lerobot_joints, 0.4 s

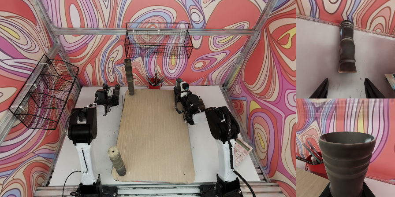R joints 14 129 68 63 -5 0, 576 -147 155, 95 31 3, 31 -95 1, 35. L joints 1 125 77 12 9 -12, 572 286 52, 79 -15 -60, 2 -96 26, 55. Camera -112 61 894, 63 -2 -78, -2 -100 1
{"right_j1.pos": 13.9, "right_j2.pos": 129.0, "right_j3.pos": 67.9, "right_j4.pos": 63.2, "right_j5.pos": -4.7, "right_j6.pos": -0.1, "right_grip.pos": 39, "left_j1.pos": 0.6, "left_j2.pos": 125.4, "left_j3.pos": 76.9, "left_j4.pos": 11.8, "left_j5.pos": 9.2, "left_j6.pos": -11.9, "left_grip.pos": 61}

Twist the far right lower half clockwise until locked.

{"right_j1.pos": 15.6, "right_j2.pos": 129.1, "right_j3.pos": 67.4, "right_j4.pos": 62.9, "right_j5.pos": 1.5, "right_j6.pos": 0.1, "right_grip.pos": 34, "left_j1.pos": 0.6, "left_j2.pos": 125.4, "left_j3.pos": 76.9, "left_j4.pos": 11.8, "left_j5.pos": 9.2, "left_j6.pos": -11.9, "left_grip.pos": 62}
